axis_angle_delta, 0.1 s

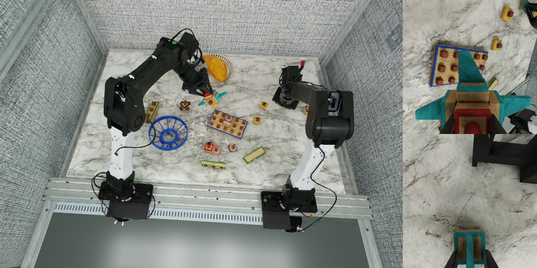R 447 -336 35, 43 -24 -87, -46 -89 2, 24. L 369 18 173, -8 -61 -79, -4 -79 62, 31. Camera -173 11 865, 46 3 -89, 6 -100 0

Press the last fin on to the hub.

right position: 0.4 0.1 0.1; rotation: 0.56 -0.65 0.52 1.7; gripper: 2.1
left gripper: 0.0
